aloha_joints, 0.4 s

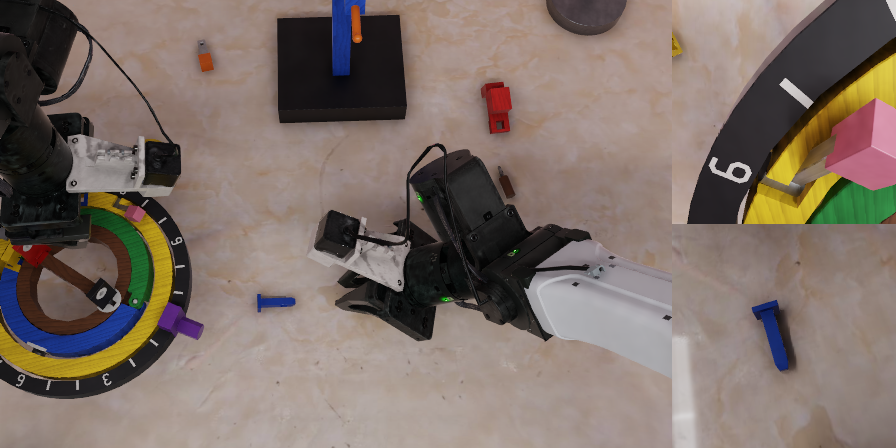R joints 36 97 45 -5 -33 -31, 246 -18 61, 6 71 -70, 98 -19 -10, 22. L joints -11 97 81 -73 1 75, 302 245 145, 2 -3 -100, -100 -8 -2, 61. Camera -6 -1 845, 39 0 -92, 0 -100 0
[-0.189, 1.685, 1.415, -1.275, 0.025, 1.309, 0.65, 0.633, 1.701, 0.791, -0.090, -0.574, -0.549, 0.24]

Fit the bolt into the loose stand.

[-0.189, 1.685, 1.415, -1.275, 0.025, 1.309, 0.54, 0.531, 1.820, 0.756, 0.098, -0.861, -0.788, 0.24]
